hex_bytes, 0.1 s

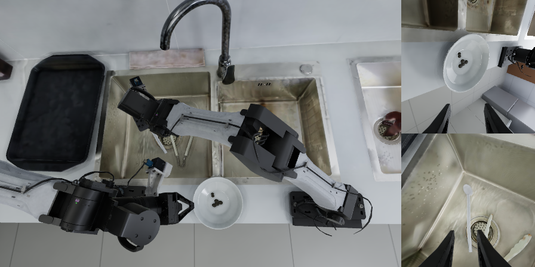R -223 680 283, -43 79 44, 85 19 49, 31. L -79 583 -13, 65 76 5, 76 -65 7, 42. Camera 710, -6 96 29, 100 6 0

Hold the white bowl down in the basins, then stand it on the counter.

7DF80C8287F37F07FAAC18008008008008008008D2
